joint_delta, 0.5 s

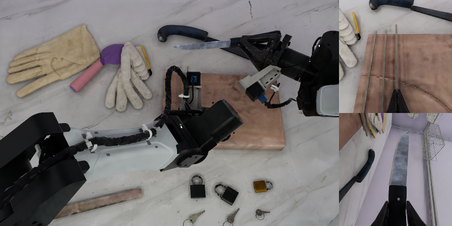R joints -4 117 52 59 -60 -107, 466 -189 135, 55 83 -7, -12 17 98, 26. L joints -59 119 77 -16 -40 -45, 335 -57 54, 75 -3 -66, -5 -100 -1, 2. Camera -1 1 723, 44 -2 -90, -1 -100 2

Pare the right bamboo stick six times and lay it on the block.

R500500500500500500474 L495514490527479498498
